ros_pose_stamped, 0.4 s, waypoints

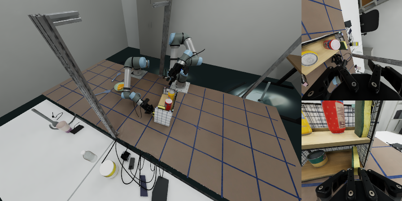R 654 255 68, 7 88 -47, 100 -7 1, 14. L 545 329 432, 80 -18 -57, 55 -18 82, 80. Camera 1221 500 955, -60 -30 -74, -45 89 1
right_pose: {position: {x: 0.6536, y: 0.2550, z: 0.0685}, orientation: {x: -0.627, y: -0.586, z: -0.377, w: 0.348}}
right_gripper: {position: 0.0145}
left_pose: {position: {x: 0.5449, y: 0.3288, z: 0.4320}, orientation: {x: 0.707, y: 0.536, z: 0.299, w: 0.351}}
left_gripper: {position: 0.0796}

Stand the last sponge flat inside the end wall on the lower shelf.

right_pose: {position: {x: 0.6561, y: 0.2765, z: 0.0645}, orientation: {x: -0.629, y: -0.587, z: -0.377, w: 0.343}}
right_gripper: {position: 0.0002}
left_pose: {position: {x: 0.5450, y: 0.3294, z: 0.4320}, orientation: {x: 0.709, y: 0.535, z: 0.302, w: 0.347}}
left_gripper: {position: 0.0795}
